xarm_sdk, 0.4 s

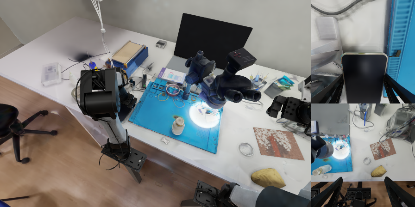R 272 -275 314, 45 0 -89, -2 -100 -1, 95. L 248 364 29, 17 0 -99, 0 -100 0, 84. Camera -127 16 719, 53 23 -81, 42 -91 1
right.set_servo_cartesian([272.4, -275.4, 313.6, -179.2, -26.6, -1.4])
right.set_gripper_position(850)
left.set_servo_cartesian([248.3, 363.9, 29.4, -180.0, -9.8, 0.1])
left.set_gripper_position(759)

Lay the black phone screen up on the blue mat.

left.set_servo_cartesian([264.6, 306.5, 71.8, -180.3, -15.1, 3.5])
left.set_gripper_position(394)
